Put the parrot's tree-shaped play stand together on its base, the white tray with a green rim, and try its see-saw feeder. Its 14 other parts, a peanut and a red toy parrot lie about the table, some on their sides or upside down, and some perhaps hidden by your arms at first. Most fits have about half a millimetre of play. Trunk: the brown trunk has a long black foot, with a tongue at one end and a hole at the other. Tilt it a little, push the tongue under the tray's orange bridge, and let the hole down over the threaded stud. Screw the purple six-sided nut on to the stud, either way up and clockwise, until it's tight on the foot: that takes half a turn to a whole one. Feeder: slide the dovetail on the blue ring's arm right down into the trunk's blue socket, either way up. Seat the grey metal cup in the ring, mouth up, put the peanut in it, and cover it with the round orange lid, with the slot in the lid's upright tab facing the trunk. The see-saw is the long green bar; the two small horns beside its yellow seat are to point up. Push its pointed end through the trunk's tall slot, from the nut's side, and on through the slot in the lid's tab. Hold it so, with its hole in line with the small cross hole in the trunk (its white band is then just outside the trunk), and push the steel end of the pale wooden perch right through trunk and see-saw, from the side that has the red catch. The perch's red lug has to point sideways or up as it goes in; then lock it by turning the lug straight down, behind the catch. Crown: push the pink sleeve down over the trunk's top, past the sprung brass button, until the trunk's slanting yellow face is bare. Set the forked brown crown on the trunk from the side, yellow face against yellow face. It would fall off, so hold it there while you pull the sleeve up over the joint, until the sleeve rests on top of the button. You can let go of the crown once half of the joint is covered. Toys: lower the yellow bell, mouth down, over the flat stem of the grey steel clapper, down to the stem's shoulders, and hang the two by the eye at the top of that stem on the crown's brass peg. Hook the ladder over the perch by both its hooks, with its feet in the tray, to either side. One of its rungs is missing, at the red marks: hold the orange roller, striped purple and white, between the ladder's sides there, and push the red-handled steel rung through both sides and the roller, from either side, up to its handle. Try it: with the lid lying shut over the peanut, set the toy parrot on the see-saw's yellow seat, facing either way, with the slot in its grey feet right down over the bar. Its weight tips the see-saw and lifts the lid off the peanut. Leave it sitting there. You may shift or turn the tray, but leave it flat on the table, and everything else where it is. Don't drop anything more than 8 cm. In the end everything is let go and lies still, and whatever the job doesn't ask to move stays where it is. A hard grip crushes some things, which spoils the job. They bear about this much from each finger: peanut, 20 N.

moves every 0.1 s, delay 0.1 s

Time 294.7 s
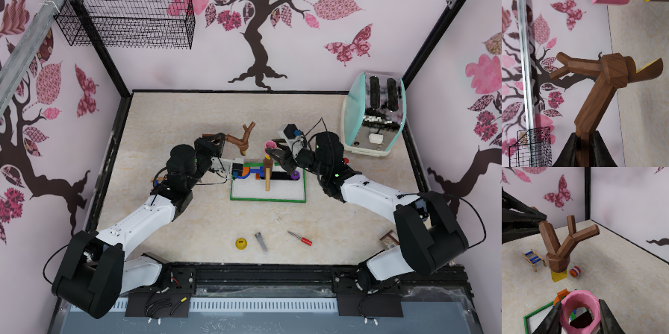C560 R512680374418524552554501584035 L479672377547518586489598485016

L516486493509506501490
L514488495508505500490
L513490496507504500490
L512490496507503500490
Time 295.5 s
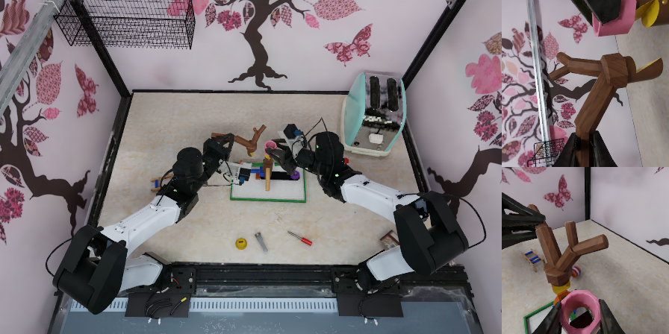C560 R512680374418524552554501584035 L485671375552514584484598494016

L503491498504502498490
L502491497504502498490
L502491497504502497490
L502492497503502497490
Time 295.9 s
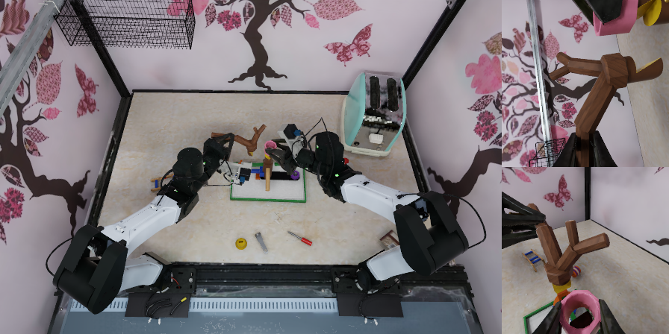C560 R512680374418524552554501584035 L485670375552512585484599495016

L502494497502502498490
L502494498
L501496498
L501497499
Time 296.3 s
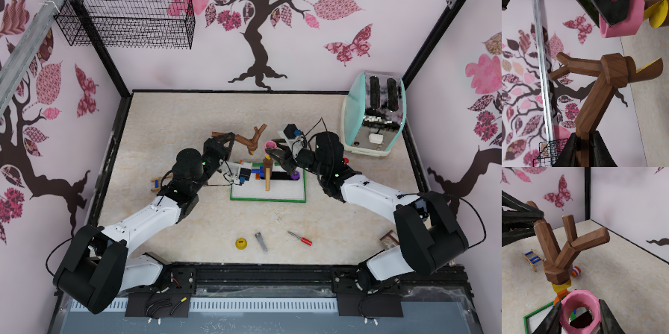C560 R512680374418524552554501584035 L486669375553510584485599498016

L500498499
L500498499
L500498499
hold
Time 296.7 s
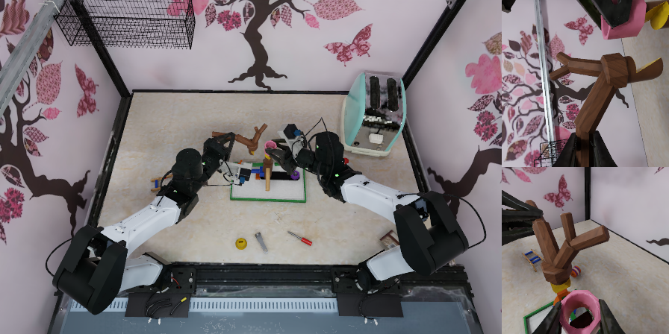C560 R512680374418524552554501584035 L486668375553509584485599498016

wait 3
R499499499
R499499499499499499490
R499500499
R499502499
R499502500
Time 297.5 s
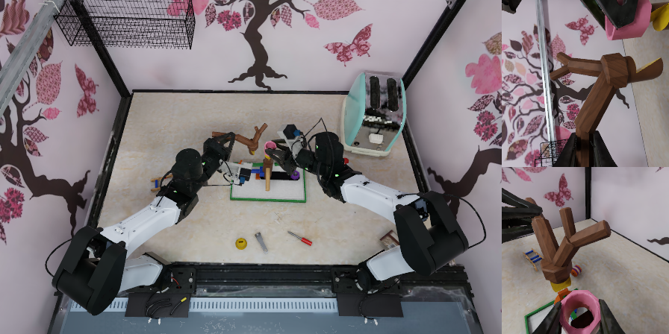C560 R512680374418525551553501585035 L486668375554509584486599498016

R499502500
R499504500
R499505500
R499505500
R499505500
R499505500
R499505500
R499505500
R499504500
R500504500
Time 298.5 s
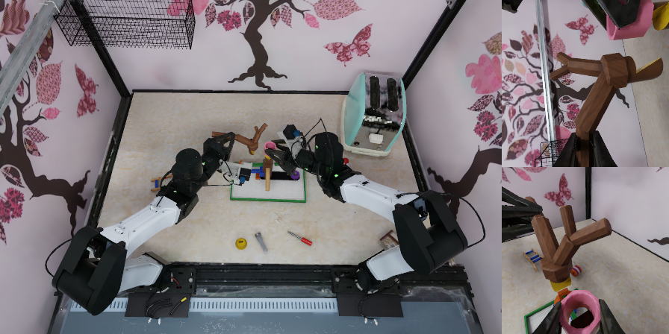C560 R512680374418525551553501585035 L486668375553509584486599498016

R500503499
R500502499
R500502499
R500502499
